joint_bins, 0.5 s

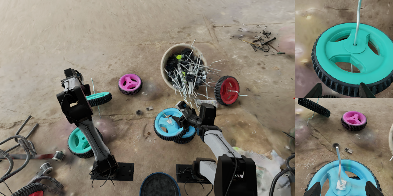R joints -2 65 22 0 -41 -35, 283 -114 314, 59 63 -51, 75 -65 6, 59. L joints 31 131 100 -39 6 13, 456 460 228, 35 9 -93, 27 -96 1, 49. Camera -116 30 1089, 54 2 -84, 3 -100 -1

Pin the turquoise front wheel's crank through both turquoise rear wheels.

128 128 128 128 128 128 162 118 149 151 136 126 118 129
